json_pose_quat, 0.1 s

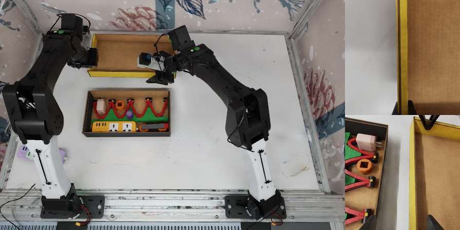R 450 63 123, 9 77 -64, 98 4 19, 57. L 519 296 84, 36 0 -93, 0 -100 0, 8. Camera -12 -4 847, 38 -2 -92, 0 -100 2
{"right": {"position": [0.450, 0.063, 0.123], "rotation": [0.243, -0.596, -0.681, -0.350], "gripper": 0.057}, "left": {"position": [0.519, 0.296, 0.084], "rotation": [0.000, -0.984, -0.001, -0.181], "gripper": 0.008}}

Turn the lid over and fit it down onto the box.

{"right": {"position": [0.455, 0.058, 0.152], "rotation": [0.241, -0.487, -0.703, -0.458], "gripper": 0.067}, "left": {"position": [0.501, 0.300, 0.121], "rotation": [0.002, -0.986, -0.001, -0.167], "gripper": 0.000}}
